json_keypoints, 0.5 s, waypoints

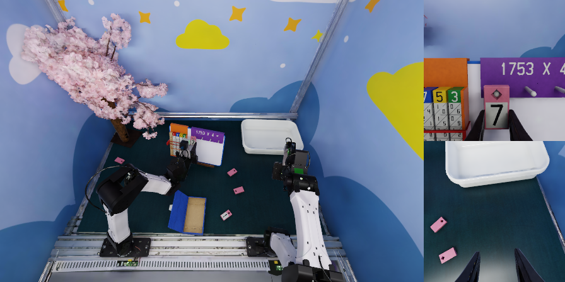R 266 -357 213, 65 -13 -75, -21 -98 -1, 38. L 425 40 180, 97 -25 4, -25 -97 0, 27. Camera -135 -51 894, 63 -1 -78, 0 -100 1
{"right": {"points": [188.2, -341.5, 303.2, 271.6, -329.1, 213.1, 259.7, -385.6, 212.8]}, "left": {"points": [308.7, 69.9, 175.8, 418.9, 17.2, 180.3, 430.6, 62.7, 180.1]}}

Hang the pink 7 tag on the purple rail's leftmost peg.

{"right": {"points": [188.2, -341.5, 303.2, 271.6, -328.6, 213.0, 259.5, -386.0, 212.7]}, "left": {"points": [319.5, 67.0, 171.4, 433.0, 27.0, 175.4, 438.1, 46.3, 175.3]}}
